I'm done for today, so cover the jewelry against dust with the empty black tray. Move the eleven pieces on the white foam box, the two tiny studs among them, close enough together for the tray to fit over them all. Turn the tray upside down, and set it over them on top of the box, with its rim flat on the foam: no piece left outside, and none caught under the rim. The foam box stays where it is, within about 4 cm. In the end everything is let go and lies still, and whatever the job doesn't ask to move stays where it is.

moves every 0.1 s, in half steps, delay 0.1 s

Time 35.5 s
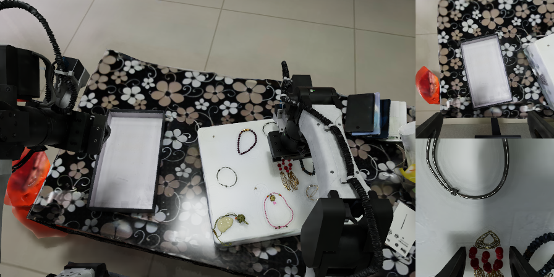C563 R550677323499600497599501513048 L440624319510587549597502477094

R500518508502500499492
R500518506502500499492
R500518506502500499492
R500518506502500499492
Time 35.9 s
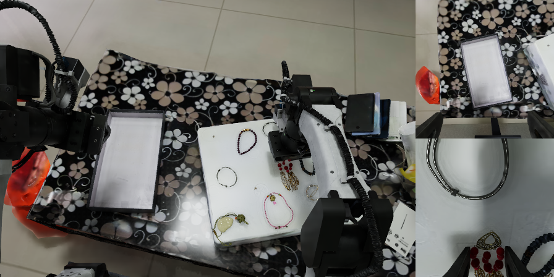C563 R550677323499600497599501513038 L440624319510587549597502477094

R500518506502500499492
R500516506502500499495
R500518506502500499495
R500492506502500499506
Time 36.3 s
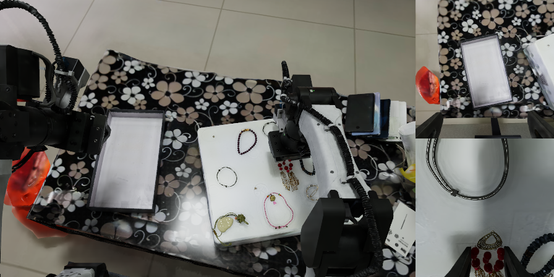C563 R550677323499600497599501513037 L440624319510587549597502477094

R500468506
R506468498
R511472487
R515484473
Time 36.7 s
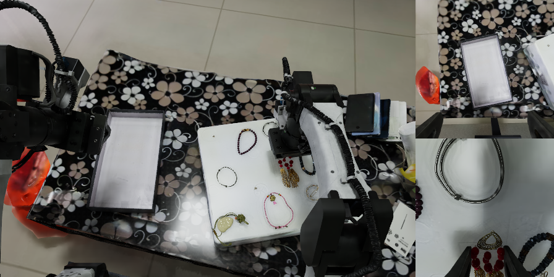C563 R550676325499600499599501513037 L440624319510587549597502477094

R518482468
R517472477
R516480483
R516486490506504500500
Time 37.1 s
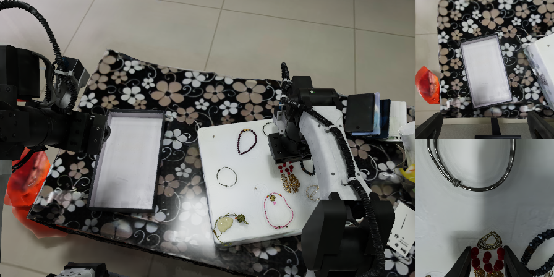C563 R550677321499600496599502515037 L440624319510587549597502477094

R515490494506504500500
R515496494506504500500
R515496494504504499500
R517496493
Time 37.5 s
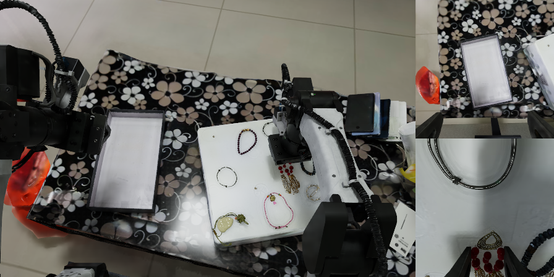C563 R550677321499600497599502515037 L440624319510587549597502477094

R515496494
R515496494
R517496493
R515496494
R515496494
R515496494
R517496493
R521490486
R525484479
R527488478
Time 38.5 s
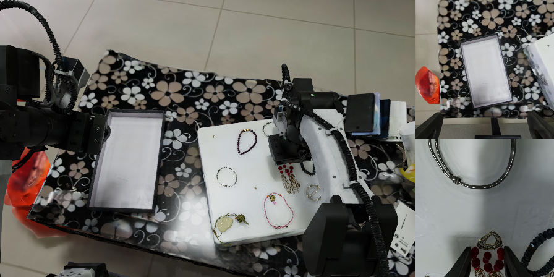C563 R550677321499600498599502515037 L440624319510587549597502477094

R527496478
R524496483
R522494484
R523494485499506498500
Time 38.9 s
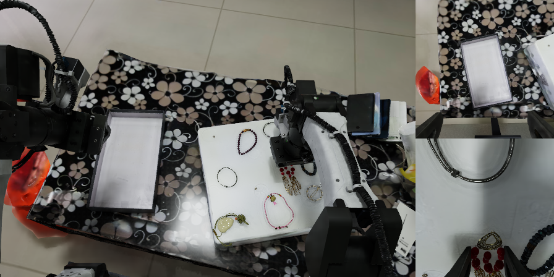C563 R550677320498600499599502516037 L440624319510587549597502477094

R523494485499506498500
R521494486499506498500
R522494488499506498500
R522494488499506498500
R522494488499506498500
R522494488499506498514
R522494488499506498511
